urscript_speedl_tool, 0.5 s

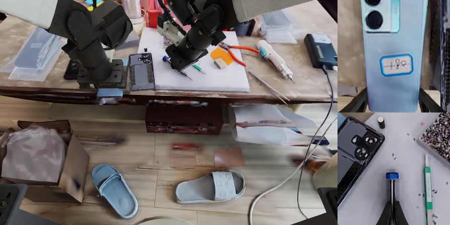R 18 386 464, -35 85 39, 75 1 66, 8. L -162 404 389, 0 96 28, 100 0 1, 72. Camera 417, 0 80 60, 100 0 0

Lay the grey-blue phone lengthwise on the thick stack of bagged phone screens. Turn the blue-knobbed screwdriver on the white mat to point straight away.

speedl(in_tool([0.033, -0.001, -0.042, 0.00, 0.09, 0.00]), a=5) # right
rq_move(255) # right
speedl(in_tool([0.017, -0.019, -0.045, -0.07, 0.10, -0.01]), a=5) # left
rq_move(97) # left
